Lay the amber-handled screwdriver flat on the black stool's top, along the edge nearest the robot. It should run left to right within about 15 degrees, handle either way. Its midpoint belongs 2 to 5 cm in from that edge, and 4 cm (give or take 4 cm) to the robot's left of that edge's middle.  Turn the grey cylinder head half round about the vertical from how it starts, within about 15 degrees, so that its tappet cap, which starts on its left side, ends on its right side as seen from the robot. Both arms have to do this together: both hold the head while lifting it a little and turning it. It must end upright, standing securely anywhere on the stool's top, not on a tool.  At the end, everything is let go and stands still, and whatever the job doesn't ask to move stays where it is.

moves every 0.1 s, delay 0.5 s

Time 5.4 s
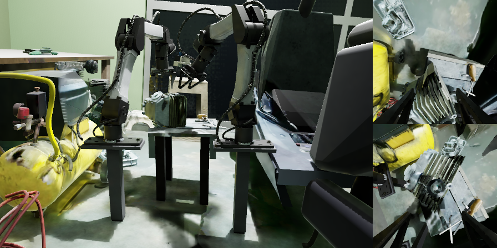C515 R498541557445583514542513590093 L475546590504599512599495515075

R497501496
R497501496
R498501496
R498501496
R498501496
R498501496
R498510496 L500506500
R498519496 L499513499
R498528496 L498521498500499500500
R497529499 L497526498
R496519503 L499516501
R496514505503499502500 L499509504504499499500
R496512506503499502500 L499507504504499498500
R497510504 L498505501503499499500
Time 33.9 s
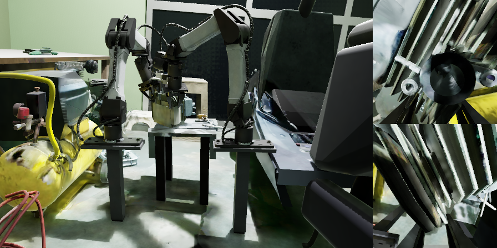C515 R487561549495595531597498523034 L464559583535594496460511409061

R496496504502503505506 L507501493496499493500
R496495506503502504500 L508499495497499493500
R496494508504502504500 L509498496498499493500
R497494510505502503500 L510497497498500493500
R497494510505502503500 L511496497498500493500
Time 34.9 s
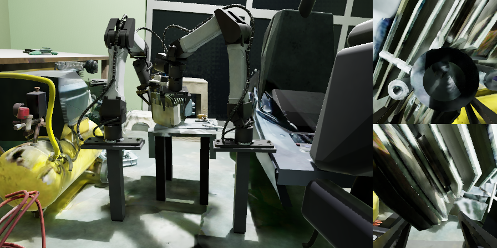C515 R487563546493596527599503516082 L462561582535593496462511408092

R498493512506502502500 L511495498499500493500
R498493512506502502500 L511495498499500493500
R498493512506501502500 L511495498498500493500
R498493512506501502500 L511495498498500493500
R498493511506501502500 L510495498499500493500
R498494510505501502500 L510495498499500494500
R498494510505501502500 L510496498499500494500
R498494509505501501500 L509496498499500494500
R498494509505501501500 L509496498499500494500
R499494509505501501500 L509496498499500494500
R499494510505501501500 L509496498499500494500
R499495510505501501500 L509496498499500494500
R499494509505501501500 L508496498499500495500
R499494509505501501500 L506497499499500496500
R499494509505501501500 L504498499
R499494510505501501500 L503499499
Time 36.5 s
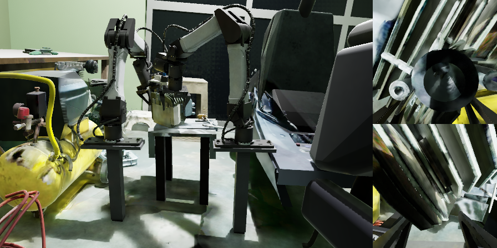C515 R487563546492596527599504516082 L463561582536593496462511408092

R499495510505501501500 L502499499
R498495509505501501500
R499495508505501501500
R499495508504501501500
R500495508504501501500
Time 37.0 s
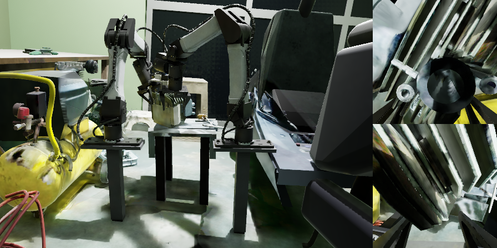C515 R487563546492596527599504516082 L465560582540591495463512408092

R499496508504501501500
R499496508504501501500
R500496507504501501500
R500496507504501501500
R500496507504501501500
R500497507504501500500
R500497507504501500500
R500497507503501500500
R501497507503501500500
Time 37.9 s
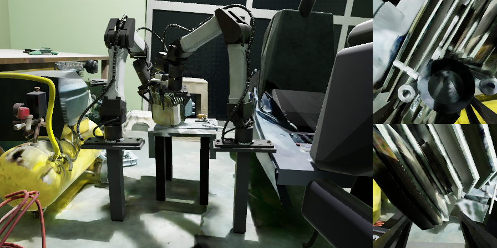C515 R486562547491596528599504516082 L465560582541591495463512408092

R500498507503501500500
R501490503503501501500 L498490501
R503483500504501503500 L496481501
R506473496503501504500 L494467503500499500500
R509467493503501505500 L491459504
R518470496500500503465 L485461501498493499500
R524473500499499501465 L481468496495489498500
R532478507497497498481 L476477491492484496500
R537481511496495496500 L475479491492480495500
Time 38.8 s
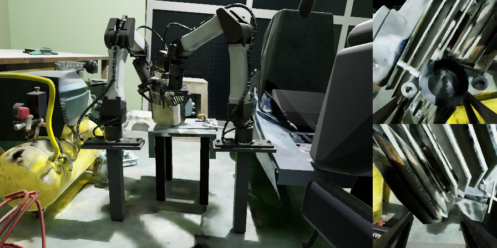C515 R487560547490595530599506515082 L465557582541591495463511408092

R526487508497494497500 L483482494495485496500
R526488507497493497500 L484478494497484496500
R529487507497492496500 L483475494498482495500
R522487507498493497500 L486477495499485496500
R526485510498493497500 L482477495499483496500
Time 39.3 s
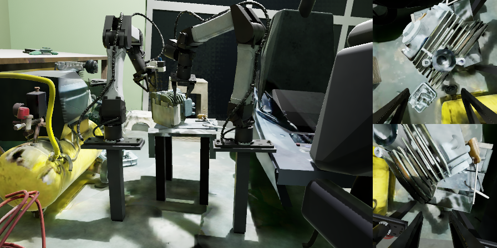C515 R496550546488595529599509513047 L458546583544590496475508404092

R529484510497492497500 L481478494497482495500
R522487508498493498500 L486481495498486496500
R522490512498493497500 L482480495498483496500
R521494515497492497500 L481478495498482495500
R518499528497492497500 L476474495499478495500
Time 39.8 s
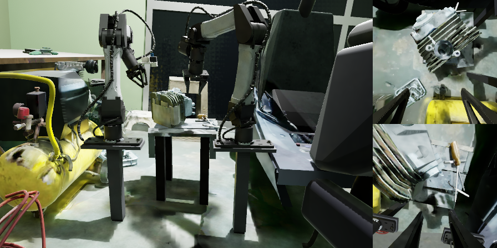C515 R508547550491597524599505516047 L451542581548588499497501400092

R514507539496493497500 L471474495500476495500
R504510529497493497500 L481478496501483497500
R500512530497493498500 L484479496501484496500
R499511535499494499500 L482481496501483496500
R499508536500495500500 L483482497502485497500
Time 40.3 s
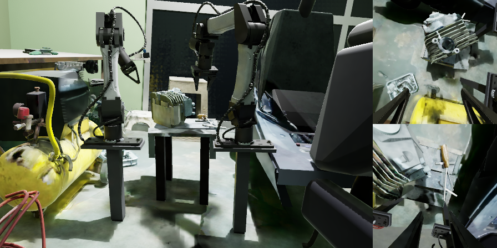C515 R518543554493598521598503519047 L444538579552585505518494402092

R500513539499495500500 L479481496502483497500
R499513538499495500500 L482481496502483497500
R498511537500496500500 L483483496501484497500
R499511533500496500500 L484484497501486498500
R499509528500496500500 L487486497502488498500
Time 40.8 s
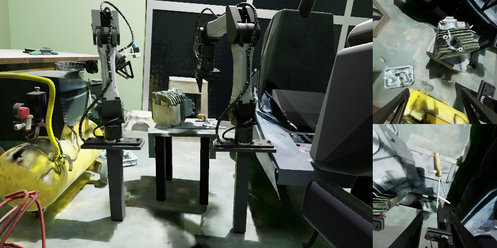C515 R521547566496599515597500524047 L435532578554583516542490410092

R500507526500497501500 L488486498502490499500
R500507522499497500500 L490486498503491499500
R500508518 L492486499504493500500
R499508515 L493487499504494500500
R500507512 L492488499504494501500
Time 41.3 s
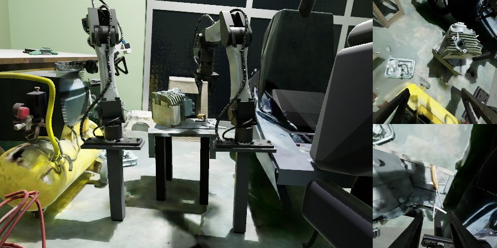C515 R522551577497599513596499526047 L427528577553581525559486420092

R501507512 L490489499503494502500
R501507513 L488489499503493503500
R501508512498498500500 L487490498503493504500
R501507509 L486490498503494505500
R501506506 L486491498503495505500
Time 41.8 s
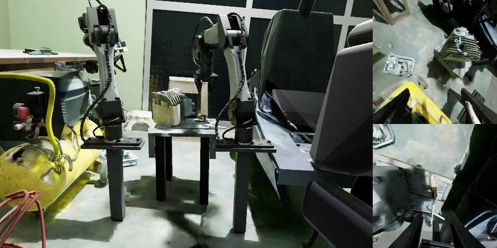C515 R522553584497599513596499528047 L425527576554579529565483426092

R501505504 L486492498503496506500
R500505504 L486493497503496506500
R500505504 L486493497503496507500
R500504503 L486493497503496507500
R500503502 L486493497502496507500
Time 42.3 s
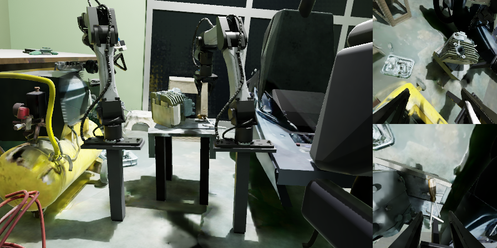C515 R522554587497599513596499529047 L426525577556577530566481428092

R500503502 L486493497502496507500
R500503503 L486493497503496507500
R500503503 L486493497502496507500
R500503503 L486493497502496507500
R500503502 L486493497503496507500
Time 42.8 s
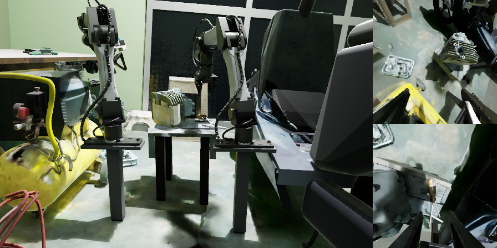C515 R522554587497599512596499529047 L426525577556577531566480428092

R500504502 L486493497503496507500
R500503502 L486493497503496507500
R500503502 L486493497502496507500
R500503502 L486493497502496507500
R498517503495498499500 L486493497502496507500
R495532505490497497500 L486493497502496507500
R494533505489497497500 L486493497502496507500
R493538502487497496500 L487493498503496506500
R494534500487497496500 L487493498503496506500
R492531501488496496500 L487493498503496507500
R493524498490496497500 L487494497502496507500
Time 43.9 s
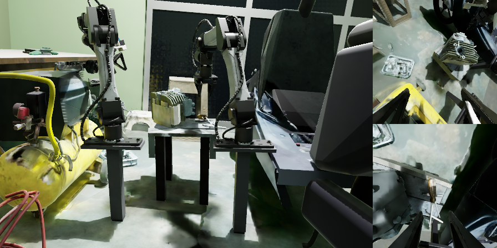C515 R522556588497599510595499530047 L426525577556577531566480428092

R495521494492496497500 L487494497502496507500
R497517494494497498500 L487494497502497507500
R497516496496498498500 L487494497502497507500
R497517497496498498500 L487494497502497507500
R497515497497498499500 L487494497502497507500
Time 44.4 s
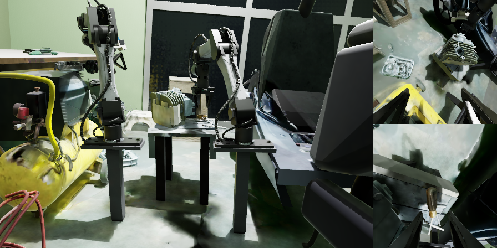C515 R520570592501600496595500532047 L426525577557576531567480428092

R497514498498498499500 L487494497502497507500
R497514499 L487494497502497507500
R497516498 L487494497502497507500
R498518497498498499500 L487494497502497507500
R498518495497498499500 L487494497502497507500
